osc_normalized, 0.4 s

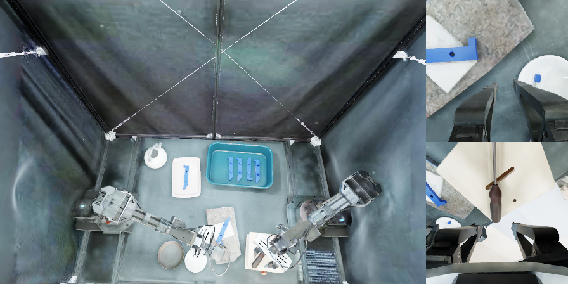R -204 -196 174, -27 24 -93, -67 -75 0, 46. L -149 26 67, -8 -28 -96, -91 41 -4, 18. Camera -219 19 1258, 45 -1 -89, 2 -100 2

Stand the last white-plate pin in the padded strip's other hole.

[0.000, 0.000, 0.000, 0.000, 0.000, 0.000, -0.50, -0.129, 0.068, -0.068, 0.388, -0.168, -0.098, 0.41]
